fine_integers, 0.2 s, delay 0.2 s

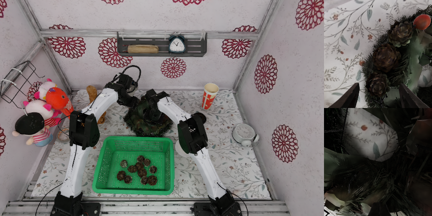R 429 0 49, 4 27 -96, -23 -93 -27, 0. L 549 113 90, 40 -17 -90, -41 -91 -1, 59. Camera -140 -56 873, 65 -1 -76, 0 -100 1
42884,29,4881,-28470,3416,-99,0,54875,11321,8990,29138,-6257,6756,5898

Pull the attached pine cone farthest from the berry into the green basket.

42194,-747,2071,-29039,3604,391,0,54860,11354,8584,29150,-6243,6673,5906
